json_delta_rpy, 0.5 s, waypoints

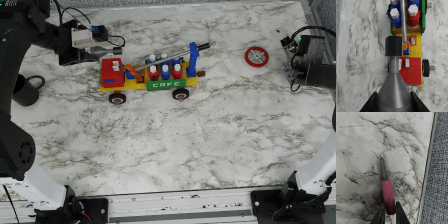R 432 -447 22, 51 -43 -74, 20 -78 59, 15. L 400 215 212, 26 -50 -83, -96 -4 -27, 42. Camera -24 27 790, 38 -1 -93, -5 -100 -1

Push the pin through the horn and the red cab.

{"right": {"position": {"x": -0.1, "y": 0.2, "z": 1.0}, "rotation": {"roll": -0.2, "pitch": 0.1, "yaw": -0.3}, "grip": 0.00}, "left": {"position": {"x": -0.1, "y": 0.0, "z": -0.1}, "grip": 0.00}}
